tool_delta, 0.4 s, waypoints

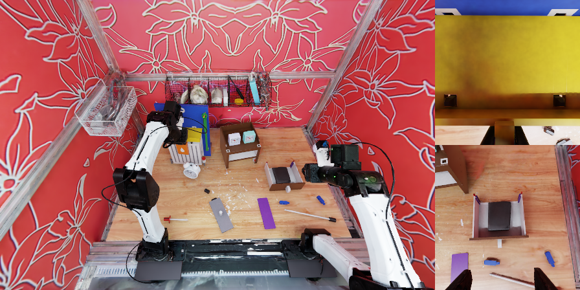R 368 594 384, -1 77 64, 100 0 1, 59. L -185 618 567, 4 91 41, 100 0 -9, 14. Camera 862, -1 75 66, 100 1 0

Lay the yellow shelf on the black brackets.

R500500500500500500500 L500502500500500500516
